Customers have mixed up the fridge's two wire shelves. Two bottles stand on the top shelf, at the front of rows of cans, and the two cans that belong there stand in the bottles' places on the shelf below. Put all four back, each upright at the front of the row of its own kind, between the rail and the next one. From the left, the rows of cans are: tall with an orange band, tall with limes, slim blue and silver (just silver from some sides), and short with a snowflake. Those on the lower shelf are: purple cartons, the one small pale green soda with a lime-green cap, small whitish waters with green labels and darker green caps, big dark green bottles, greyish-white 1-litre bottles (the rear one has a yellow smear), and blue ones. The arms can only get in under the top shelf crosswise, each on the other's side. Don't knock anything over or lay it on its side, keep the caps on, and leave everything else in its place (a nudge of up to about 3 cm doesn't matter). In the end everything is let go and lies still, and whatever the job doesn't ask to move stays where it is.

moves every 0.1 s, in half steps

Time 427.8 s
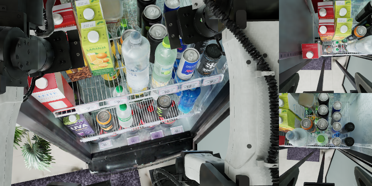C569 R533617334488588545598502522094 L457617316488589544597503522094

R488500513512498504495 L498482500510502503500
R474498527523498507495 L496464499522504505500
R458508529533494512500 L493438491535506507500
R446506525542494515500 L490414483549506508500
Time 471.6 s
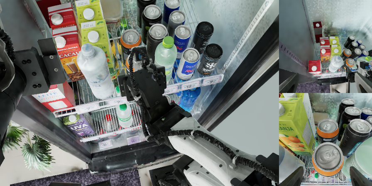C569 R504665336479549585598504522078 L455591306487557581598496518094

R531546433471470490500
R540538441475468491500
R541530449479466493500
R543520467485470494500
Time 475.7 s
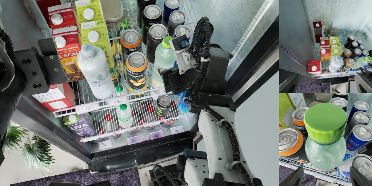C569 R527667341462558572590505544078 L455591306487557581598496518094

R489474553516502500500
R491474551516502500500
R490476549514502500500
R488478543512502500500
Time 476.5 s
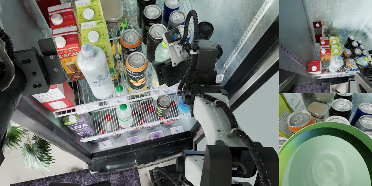C569 R523669347461558572590505544078 L455591306487557581598496518094

R496484514506498501500
R497486508506498501500
R497486508506498501500
R497486508506498501500
R497486508506498501500
R497486508506498501500
R497486508506498501500
R497486508
R497488508
R497488508
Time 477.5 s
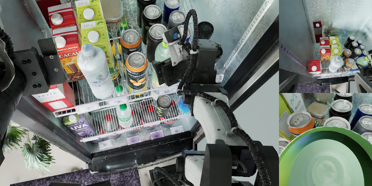C569 R523669347461558572590505544078 L455591306487557581598496518094

R497488508
R497490506
R498494502
hold
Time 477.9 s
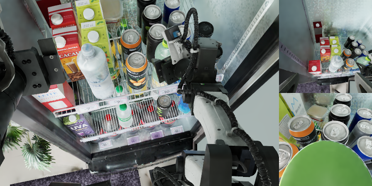C569 R523667348461556573589504545078 L455591306487557581598496518094

hold
hold
hold
hold
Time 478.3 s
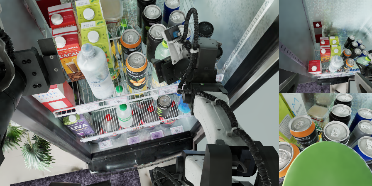C569 R523667348460556573589504545078 L455591306487557581598496518094

R500502498498500500460
R500502498498500500460
R500502500498500500460
R500502498498500500460
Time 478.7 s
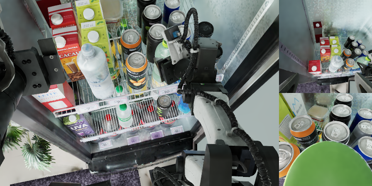C569 R523667348460556573589504545062 L455591306487557581598496518094

R502502498498500500460
R499486508506500499490
R498470516514498500490
R498470516512498500490
R498470516512498500490
R498470516512498500490
R498470516512498500490
R498470516512498500490
R498470516512498500490
R501470508508500499490
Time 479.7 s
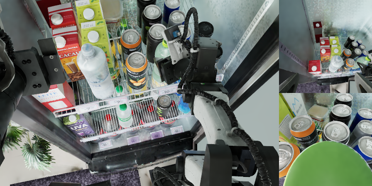C569 R523667348460556572589505545062 L455591306487557581598496518094

R502470502502500498490
R502472500
R502474500
R502478502506500499490
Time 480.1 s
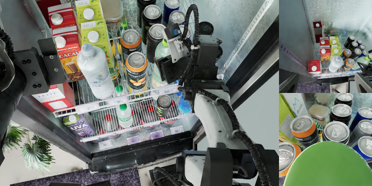C569 R523666348460559571589506545062 L455591306487557581598496518094

R501478504506500499490
R501476506508500499490
R501476508510500499490
R501480508508500499490
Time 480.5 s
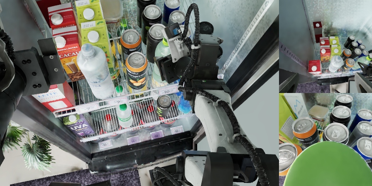C569 R523665347460558571589505545062 L455591306487557581598496518094

R501490506
R501494506
R501496504
R501496504
R501486494496500499490
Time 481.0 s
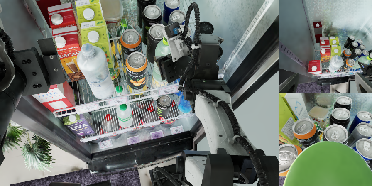C569 R523664348460557572589505545062 L455591306487557581598496518094

R500474486490500499490
R495460461486492498490
R490458434482484500490
R486476407480478499490
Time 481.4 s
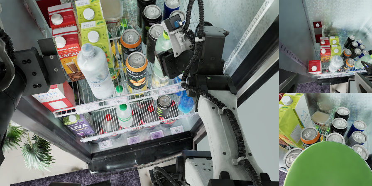C569 R522653345459556572587502549062 L455591306487557581598496518094

R480498391475474503490
R477512382473474505490
R478522404473480505490
R468524407477476507490
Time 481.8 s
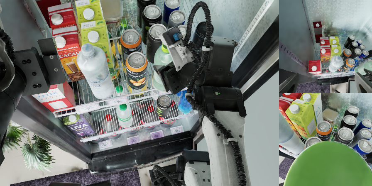C569 R520650333453559566582502557062 L455591306487557581598496518094

R457524408479474509490
R448524399481470510490
R456528416481476510490
R444538414481470510490
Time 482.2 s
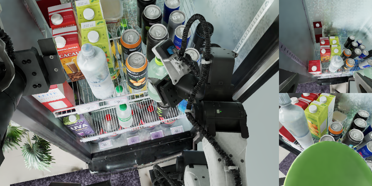C569 R515646324447557563576501565062 L455591306487557581598496518094

R438550414479466509490
R443554422479468507490
R438558432485464508490
R432558447493462507490
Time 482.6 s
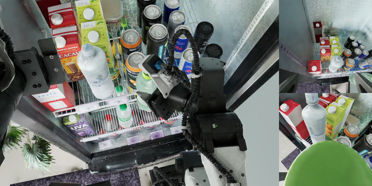C569 R508647316438555556567500574062 L455591306487557581598496518094

R419568457497456508490
R413568469501456510490
R435554486501470510490
R436552494501476510490
